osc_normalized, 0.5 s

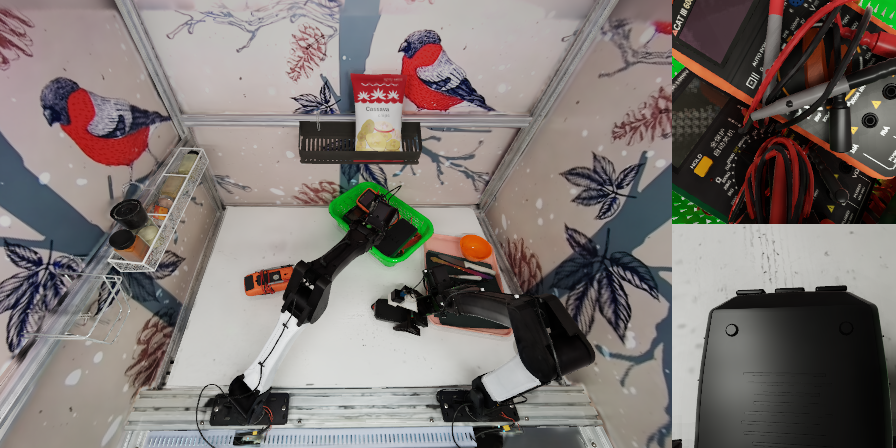R 251 -122 23, 7 68 -73, 99 -12 -2, 89. L 544 -58 118, 73 -11 -68, -21 -98 -6, 18. Camera -91 91 887, 64 -2 -77, -1 -100 1

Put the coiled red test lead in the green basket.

[0.004, -0.004, -0.001, -0.002, -0.005, -0.003, -1.00, -0.003, -0.001, 0.002, -0.005, -0.006, 0.002, 1.00]
